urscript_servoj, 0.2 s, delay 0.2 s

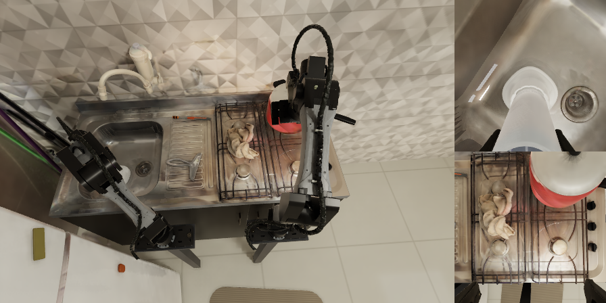R joints -12 77 97 -84 -7 -11, 274 -237 345, 45 2 -89, 1 -100 -2, 93. L joints 42 114 66 -19 2 5, 324 478 37, 30 22 -93, 59 -81 0, 47. Camera -186 -29 945, 50 -1 -86, -6 -100 -2
servoj([-0.2110, 1.3447, 1.6939, -1.4656, -0.1168, -0.1848]) # right
rq_move(0) # right
servoj([0.7254, 1.9951, 1.1508, -0.3393, 0.0356, 0.0897]) # left
rq_move(126) # left

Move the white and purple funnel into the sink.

servoj([0.7268, 2.0039, 1.1430, -0.3292, 0.0427, 0.0913]) # left
rq_move(142) # left
